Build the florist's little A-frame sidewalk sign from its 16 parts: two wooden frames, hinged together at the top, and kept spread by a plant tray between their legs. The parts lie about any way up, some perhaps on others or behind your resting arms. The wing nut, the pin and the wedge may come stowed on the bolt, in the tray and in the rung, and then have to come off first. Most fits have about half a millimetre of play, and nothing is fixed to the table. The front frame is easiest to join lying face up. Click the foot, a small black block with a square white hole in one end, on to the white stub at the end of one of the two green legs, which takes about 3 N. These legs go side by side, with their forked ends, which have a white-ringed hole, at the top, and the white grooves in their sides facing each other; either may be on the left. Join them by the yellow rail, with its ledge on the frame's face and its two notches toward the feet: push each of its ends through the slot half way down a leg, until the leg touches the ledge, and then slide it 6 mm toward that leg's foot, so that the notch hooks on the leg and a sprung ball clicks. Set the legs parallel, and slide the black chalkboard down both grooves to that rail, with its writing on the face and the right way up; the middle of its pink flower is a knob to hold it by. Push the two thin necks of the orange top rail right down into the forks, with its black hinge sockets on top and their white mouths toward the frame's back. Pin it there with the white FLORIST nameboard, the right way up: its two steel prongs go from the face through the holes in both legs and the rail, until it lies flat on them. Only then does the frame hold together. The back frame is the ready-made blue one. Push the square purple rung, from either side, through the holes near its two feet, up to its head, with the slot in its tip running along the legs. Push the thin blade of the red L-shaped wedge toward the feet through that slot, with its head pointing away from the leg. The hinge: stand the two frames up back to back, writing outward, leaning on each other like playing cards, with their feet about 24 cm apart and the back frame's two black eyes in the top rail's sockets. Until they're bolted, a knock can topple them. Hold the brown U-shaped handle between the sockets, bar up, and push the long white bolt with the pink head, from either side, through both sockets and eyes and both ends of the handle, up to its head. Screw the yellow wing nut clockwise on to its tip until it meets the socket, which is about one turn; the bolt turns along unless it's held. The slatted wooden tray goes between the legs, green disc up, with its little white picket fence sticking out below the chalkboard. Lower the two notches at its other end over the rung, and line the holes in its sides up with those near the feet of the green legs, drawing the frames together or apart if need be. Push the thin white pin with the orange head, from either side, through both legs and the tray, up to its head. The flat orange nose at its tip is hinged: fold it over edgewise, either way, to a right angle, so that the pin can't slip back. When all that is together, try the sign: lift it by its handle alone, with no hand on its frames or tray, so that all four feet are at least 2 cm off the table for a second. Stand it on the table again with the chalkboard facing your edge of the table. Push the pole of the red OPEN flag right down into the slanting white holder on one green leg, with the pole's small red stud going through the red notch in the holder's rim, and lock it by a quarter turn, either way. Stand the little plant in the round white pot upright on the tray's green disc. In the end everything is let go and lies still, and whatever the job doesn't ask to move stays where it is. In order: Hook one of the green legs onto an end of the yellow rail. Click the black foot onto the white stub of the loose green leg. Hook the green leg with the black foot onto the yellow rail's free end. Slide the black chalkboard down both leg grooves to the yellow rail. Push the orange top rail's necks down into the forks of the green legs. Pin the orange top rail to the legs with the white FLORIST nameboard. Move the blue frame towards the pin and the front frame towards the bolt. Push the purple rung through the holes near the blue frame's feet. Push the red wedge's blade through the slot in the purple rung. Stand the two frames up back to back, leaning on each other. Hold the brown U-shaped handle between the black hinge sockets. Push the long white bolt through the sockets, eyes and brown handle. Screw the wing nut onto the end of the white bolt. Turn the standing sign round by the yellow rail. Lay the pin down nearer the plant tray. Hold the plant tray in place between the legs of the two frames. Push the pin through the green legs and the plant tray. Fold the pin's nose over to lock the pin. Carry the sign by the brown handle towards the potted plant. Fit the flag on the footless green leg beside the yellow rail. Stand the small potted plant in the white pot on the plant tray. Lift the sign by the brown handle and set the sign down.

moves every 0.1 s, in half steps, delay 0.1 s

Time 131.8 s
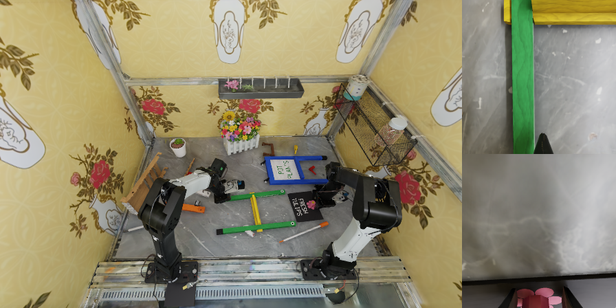C549 R599721356484599498505498400038 L495713360542591505511501401000

R476486504501492514500
R483488508503494510500
R487488507503496508500
R491490509503498506500
R495492506
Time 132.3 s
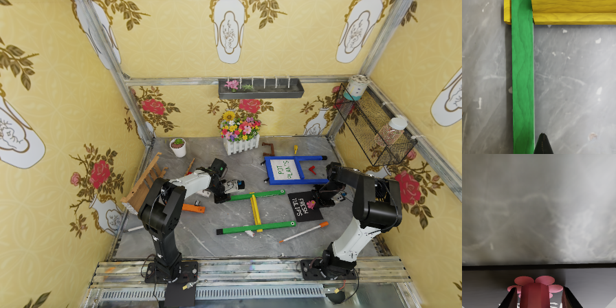C549 R596720356475597498509500400038 L495713360542591505511501401000

R496496502
hold
hold
hold
hold
R502502500500500498462
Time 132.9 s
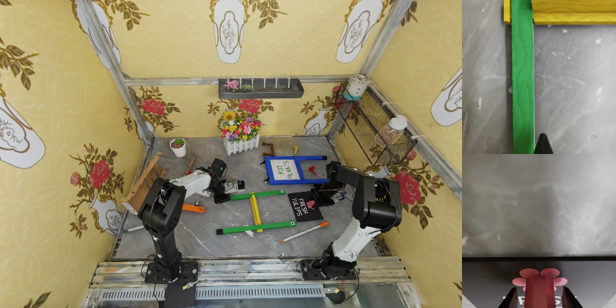C549 R595720356474596498510500400038 L495713360542591505511501401000

R502502500500500498462
R502502500500500498479
R502502500500500498479
R502500500500500500479
R500488500
R500476500
R500464500
R502454502
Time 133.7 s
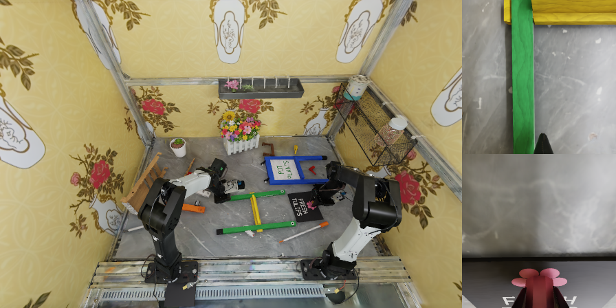C549 R595719356474596497510499400022 L495713360542591505511501401000

R502460502
R500468500
R500478498
R500482500
R500482502
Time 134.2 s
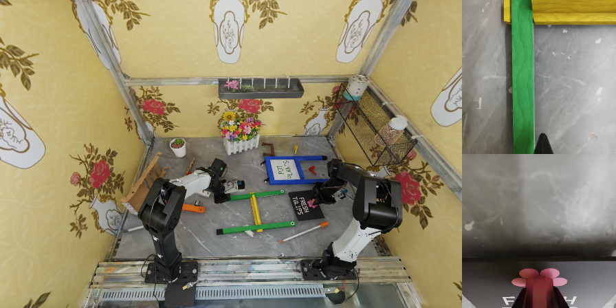C549 R595716356473596496510498401022 L495713360542591505511501401000

R502482502
R502484504
R502490504
R500496502
hold
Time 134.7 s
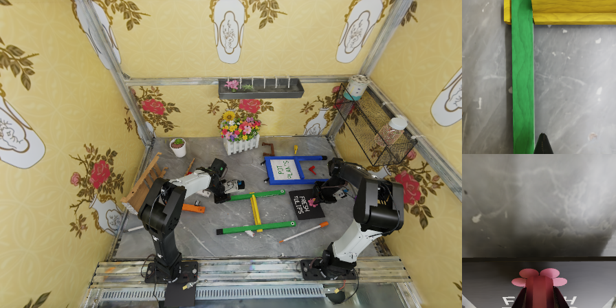C549 R595713356474596498510500400022 L495713360542591505511501401000

hold
R498498500 L518488494493476509500
R494498501 L533476491486450519500
R496498500 L551456486484422527500
R496498500 L560444479483402532500
L552452469487384531500
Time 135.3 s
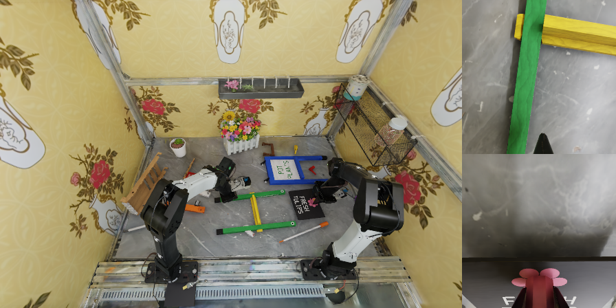C549 R595713356474596498510500401022 L500709360536593508526498404000

L539462466493374531500
L533490463502368526514
L533510465512366519513
L535528467525368508523
L540532470536370497513
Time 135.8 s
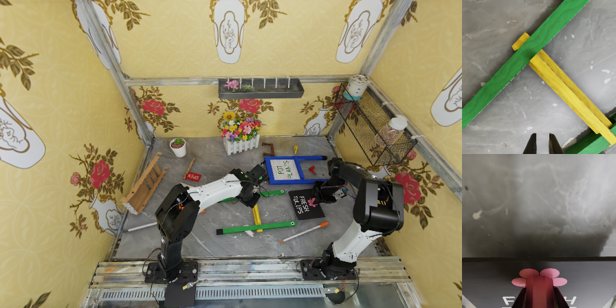C549 R595713356474596497511500401022 L516701352513597521579502439013

L542526476545380486517
L547516482552388477511
L530500501544418478506
L514488517535446485500
L498482524523468492500
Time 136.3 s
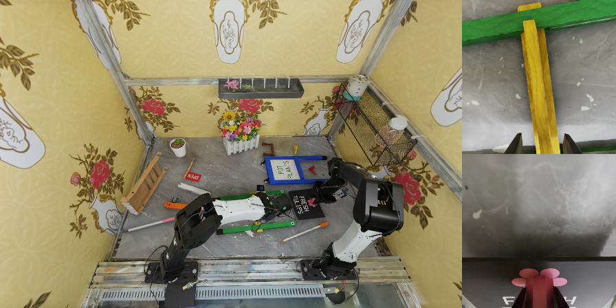C549 R595713356474596497510500401022 L527710341496591541600504501035

L494482525518482496500
L496488518514490501500
L493490517512494503500
L495492514510496503500
L497494508506498503500
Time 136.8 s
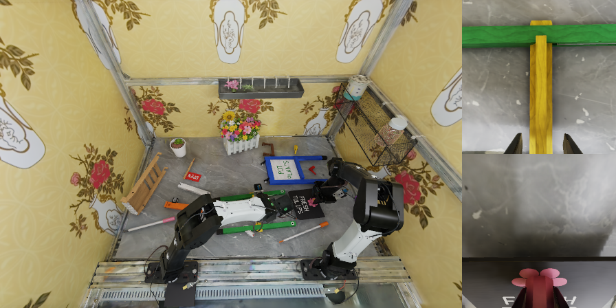C549 R595713356474596498510500401022 L527708343494588547599501512035

L498498504
hold
L496504498
L496504496
L498502496
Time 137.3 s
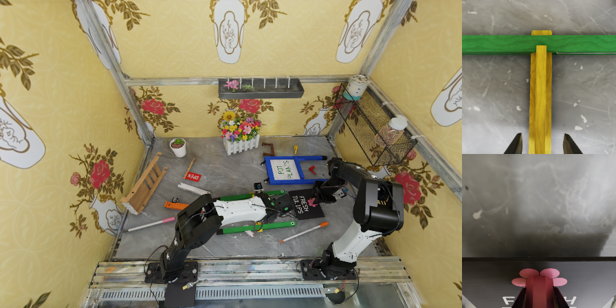C549 R595713356474596498510500401022 L527707344493587550599501513035

L498502496
L498502496
hold
L498514504
L497528510
L497528510
L493534513
L493536513
L493536513
L495534512
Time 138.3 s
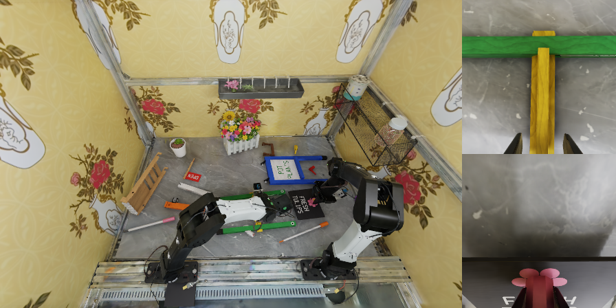C549 R595713356474596498510500401022 L526711346492586550599502513035

L497528508
L499524508
L499526506
L497528508
L495528506
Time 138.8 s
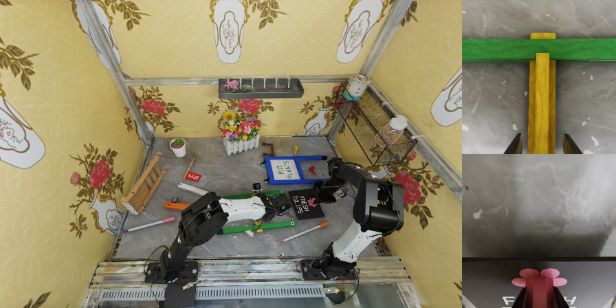C549 R595713356474596498510500401022 L526714348492586550599502513035

L494522503
L496518500
L496514498
L496514498
L496514496
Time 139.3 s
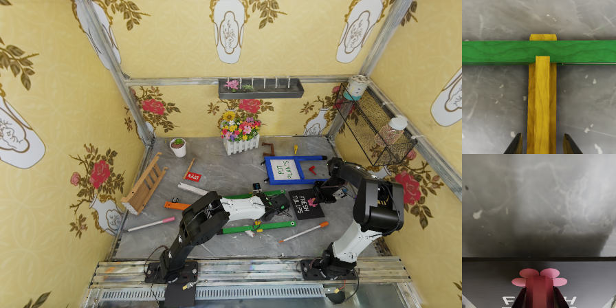C549 R595713356474596498510500401022 L526716349492586550599502513035

L496514496
L496510498
L498506500
hold
hold
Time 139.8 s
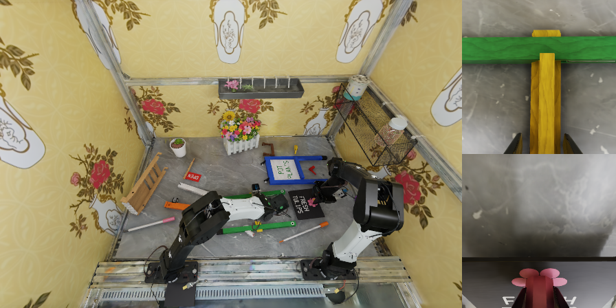C549 R595713356474596498510500401022 L525717349492587549599502512035

hold
hold
L500500498500502500464
L500500498500502500464
L500500498500502500485
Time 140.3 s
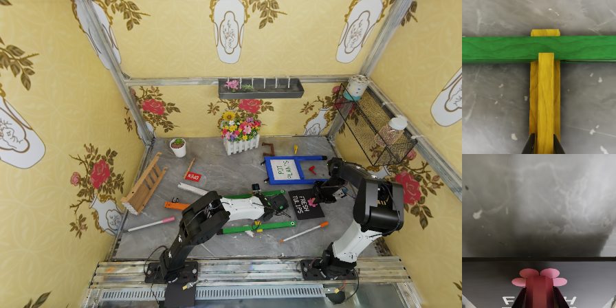C549 R595713356474596498510500401022 L525718349493587549599501512012

L498500498500500500491
L498500498500500500491
L498500498500500500491
hold
hold
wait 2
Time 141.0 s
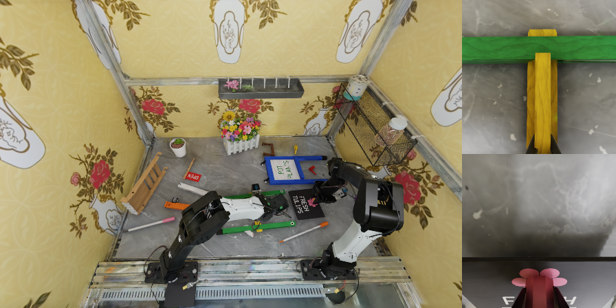C549 R595713356474596498510500401022 L525718349493587549599501512010

R496506500
R494514501
R494514501
R494518501
R494524499
R494526497
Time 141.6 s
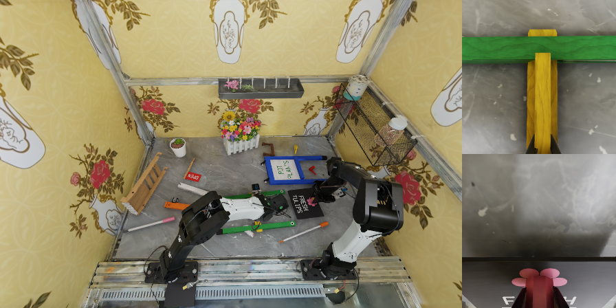C549 R594713357474597499511502401022 L525718349494587549599501512010

R493530493
R493532493
R493532493
R495530492
R495526492494500501490
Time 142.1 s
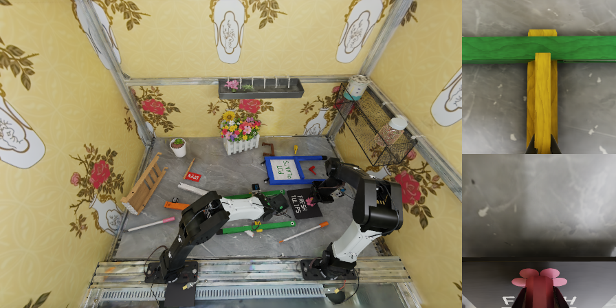C549 R593715358474597500511503401022 L525718349494587549599501512010

R497526490492500501490
R497526488492500501490
R497526488492502501490
R497526488492502501490
R497522490494500503490
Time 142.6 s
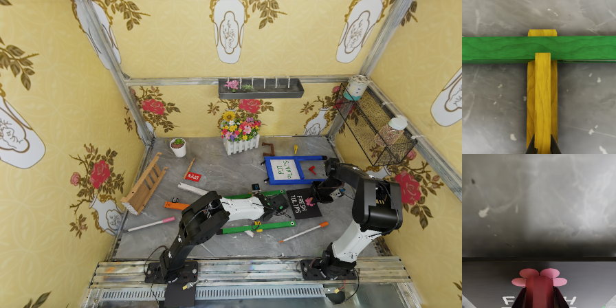C549 R593716358474597500511503401022 L525718349494587549599501512010

R499512494
R500504498
hold
hold
hold
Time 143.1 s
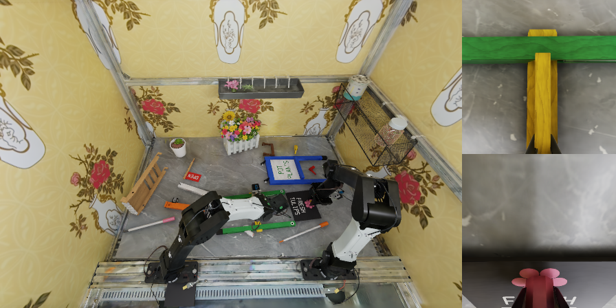C549 R592718357474597498511500401022 L525718349494587549599501512010

hold
R496498498
R488500499
R484500497
R480498500
R478496500
R478494502
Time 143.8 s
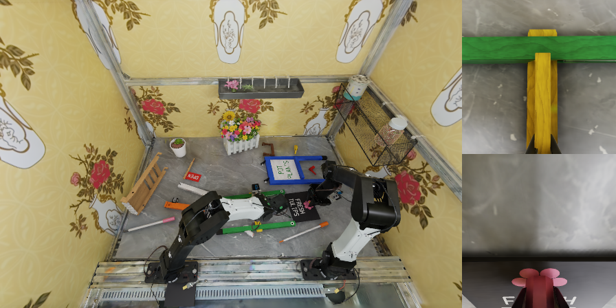C549 R591719356474597497512500401022 L525718349494587549599501512010

R480494502
R484496501
R490496501
R494494505
R497494506
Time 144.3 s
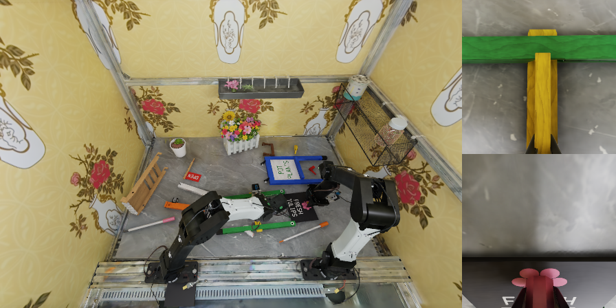C549 R589719355473596496512499401022 L525718349494587549599501512010

R497494506
R497494506
R499494506
R500494504
R502496504
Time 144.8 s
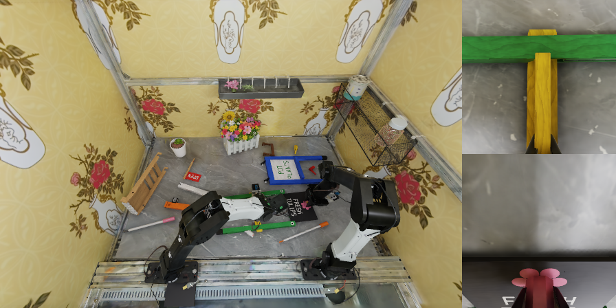C549 R588719356474596497511500401022 L525718349494587549599501512010

R502496502
hold
hold
hold
hold
hold
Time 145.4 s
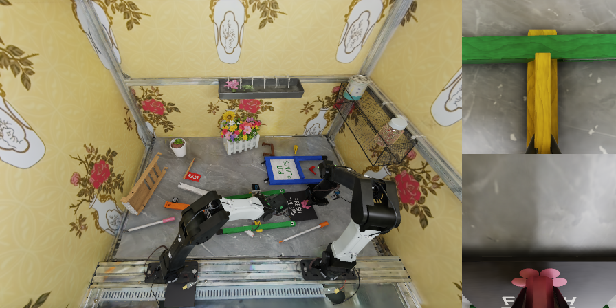C549 R588718356474596498511501401022 L525718349494587549599501512010

hold
R492500497
R484500495
R486500497
R482500496
R484502495
R482502496
R482502496
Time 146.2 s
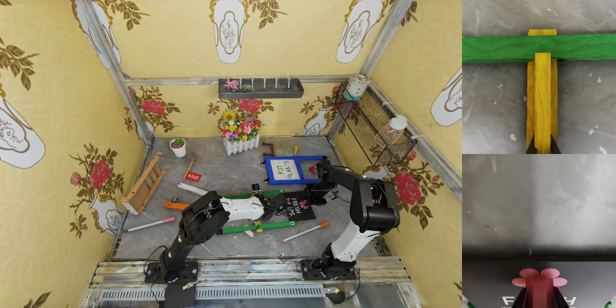C549 R586718356474597498511501401022 L525718349494587549599501512010

R482502496
R482502496
R486502495
R492502497
R496502496
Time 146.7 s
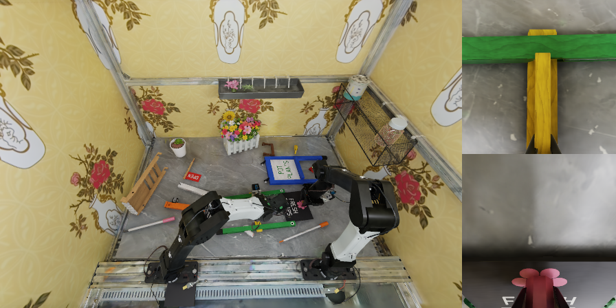C549 R583718356474597498511501401022 L525718349494587549599501512010

R496502496
R496502496
R496504496
R498502498
R498502498
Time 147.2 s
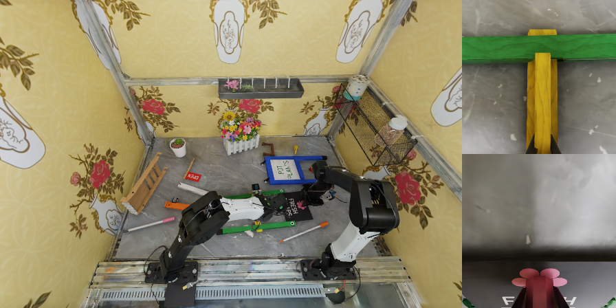C549 R582718355474597498511500401022 L525718349494587549599501512010

hold
R484500497
R470500497
R455500496
R449502494
R453502496
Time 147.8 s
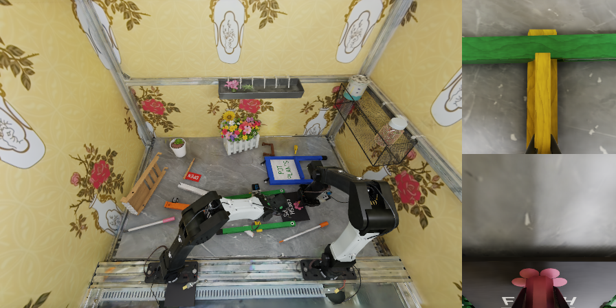C549 R577718355474597497513501401022 L525718349493587549599501512010

R457502496
R456500498
R454500498
R450500498
R450500498
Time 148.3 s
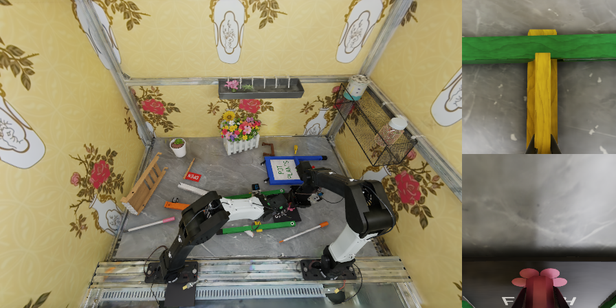C549 R567718353474597497513500401022 L525718349493587549599501512010

R454500498500506502490
R458500500498506502490
R472500500498506502490
R480500502
R482500502
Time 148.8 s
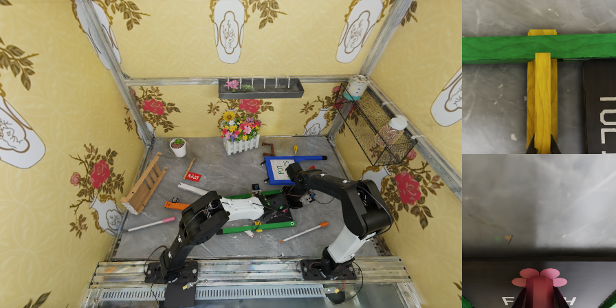C549 R559718352474597497513501401022 L525718349493587549599501512010

R484500503
R482500504
R482500504
R480500504
R480500504
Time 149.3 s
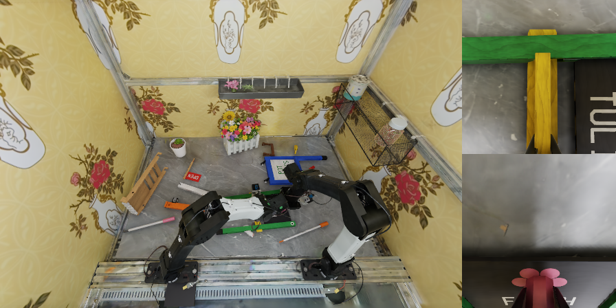C549 R557718352474597498512501401022 L525718349493587549599501512010

R478500504
R478500504
R478500506
R484500505
R489500507
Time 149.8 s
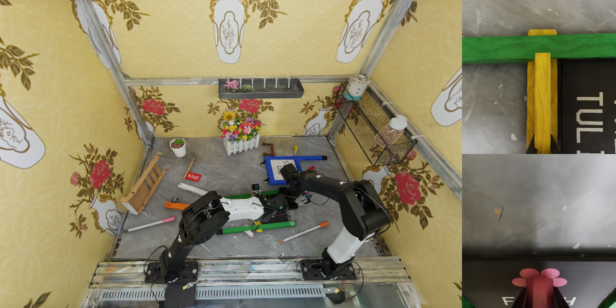C549 R554718351474597498511501401022 L525718349493587549599501512010

R491500507
R491502507
R491502507
R493502509
R493500507
R495500506
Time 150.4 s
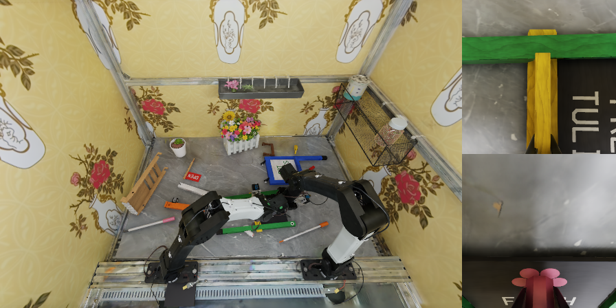C549 R553718351474597498511500401022 L525718349493587549599501512010

R497500506
R496500504
R496500502
R496500502
R496502502
R498502502
R498500500500502502522
R498502500500502502522
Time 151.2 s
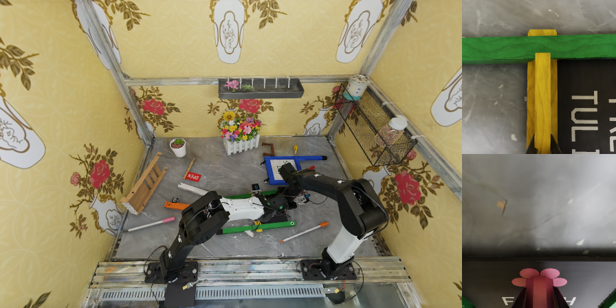C549 R553718352475597497512500401022 L525718349493587549599501512010

R498500500500500500519
R508502499
R512502497501498494500
R512502495501498494500
R518480496499498494500
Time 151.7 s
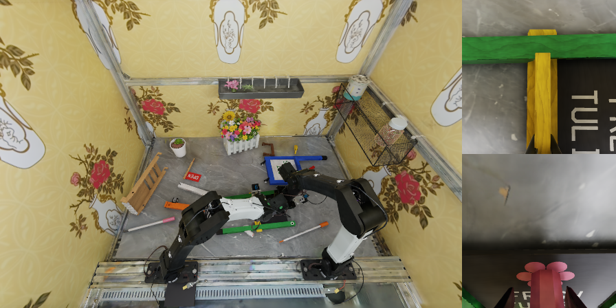C549 R551718353471596498510501400043 L525718349493587549599501512010

R524460496499498494500
R526444498
R526434500
R522450496
R517470490
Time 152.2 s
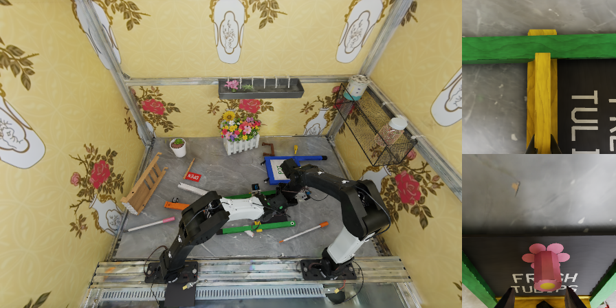C549 R552711353471596497510500400043 L525718349493587549599501512010

R513486487
R511490491
R510490495
R510490497
R508490499
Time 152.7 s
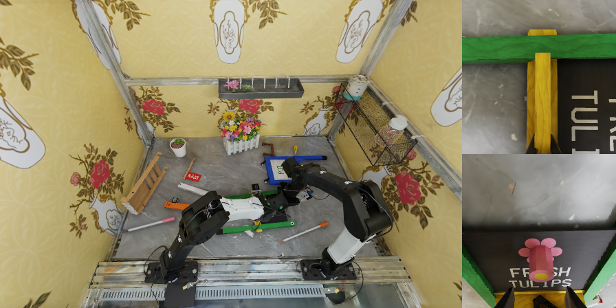C549 R553709352472596496511499401043 L525718349493587549599501512010

R506492499
R504496500
hold
hold
hold
